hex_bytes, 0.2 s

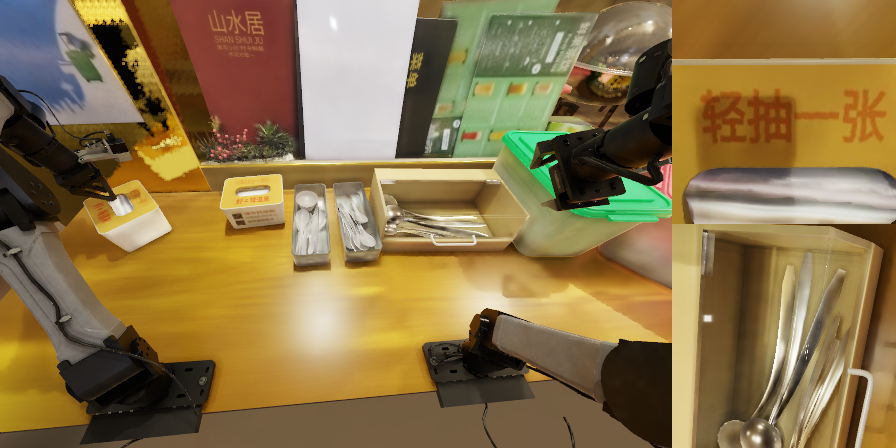R 387 257 327, 19 83 52, 15 50 -85, 70. L -560 403 437, 15 98 15, 73 -1 -69, 45. Camera 543, 2 76 65, 100 -3 0

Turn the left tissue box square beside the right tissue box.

8008008008008008003DB7FF7F77FE800800800845
